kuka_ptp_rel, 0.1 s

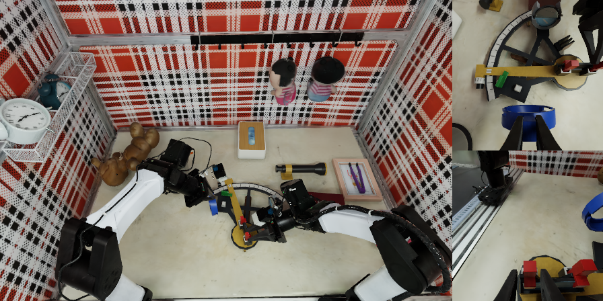R joints 31 90 38 -4 -59 -53, 197 -22 110, -18 89 -42, 98 21 1, 25. L joints -19 88 69 -48 31 50, 302 104 169, 13 -59 -79, -97 -23 1, 12. Camera -124 52 898, 64 0 -77, -1 -100 -1

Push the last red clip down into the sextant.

R: PTP_REL {A1 -0.77, A2 -1.19, A3 1.33, A4 -3.84, A5 -0.61, A6 -1.33}
R: GRIP(26.8)
L: GRIP(0.0)
